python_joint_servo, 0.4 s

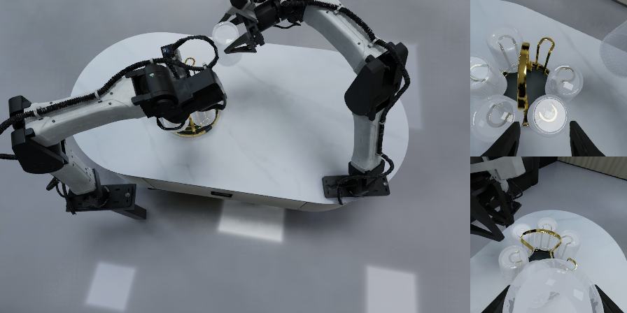R joints 32 118 120 -51 -60 -53, 334 -15 299, -20 91 -37, 96 26 13, 69. L joints -73 100 100 -74 -44 -79, 219 86 250, 72 1 -69, 16 -98 15, 47. Camera -196 -29 854, 35 0 -94, -4 -100 -2
right.servo_j([0.565, 2.060, 2.091, -0.892, -1.055, -0.931])
right.gripper.move(0.069)
left.servo_j([-1.271, 1.747, 1.742, -1.285, -0.760, -1.383])
left.gripper.move(0.047)

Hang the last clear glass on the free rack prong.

right.servo_j([0.541, 2.131, 2.184, -1.011, -1.180, -0.888])
right.gripper.move(0.062)
left.servo_j([-1.278, 1.815, 1.753, -1.430, -0.903, -1.450])
left.gripper.move(0.046)
